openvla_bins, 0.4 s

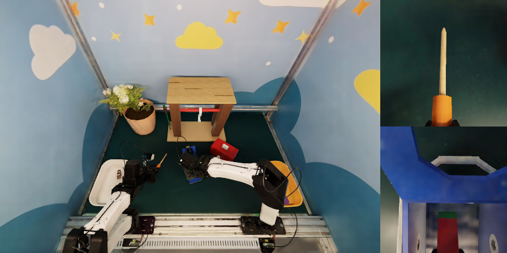R 15 246 850, -14 32 94, 95 -22 22, 16. L -187 233 850, 40 -12 91, 92 12 -38, 15. Camera 884, 2 -64 -77

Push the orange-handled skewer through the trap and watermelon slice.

128 128 128 128 128 128 0 135 146 127 118 177 158 0
